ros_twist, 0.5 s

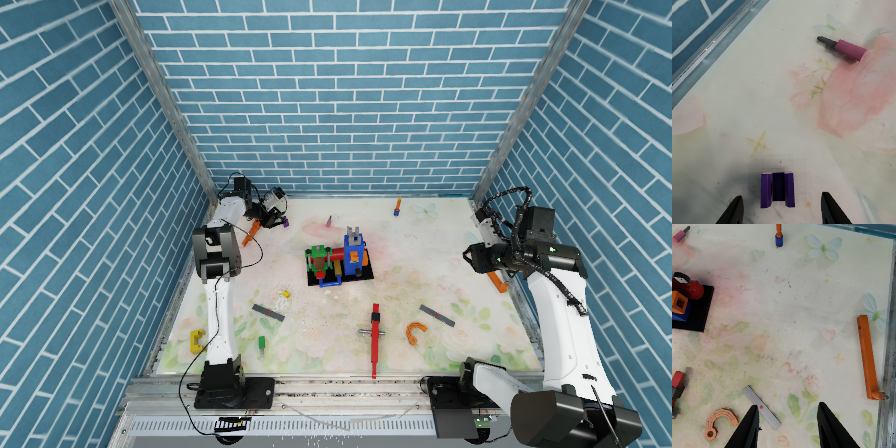R 275 -320 260, 59 14 -79, 24 -97 0, 37. L 584 253 62, 38 -61 -70, -85 -52 0, 49. Camera -123 35 861, 64 0 -77, 0 -100 -1

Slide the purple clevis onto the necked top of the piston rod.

right_twist: {linear: {x: 0.000, y: 0.000, z: 0.000}, angular: {x: 0.00, y: 0.00, z: 0.00}}
right_gripper: {position: 0.037}
left_twist: {linear: {x: 0.003, y: -0.006, z: -0.008}, angular: {x: 0.00, y: 0.00, z: 0.00}}
left_gripper: {position: 0.048}
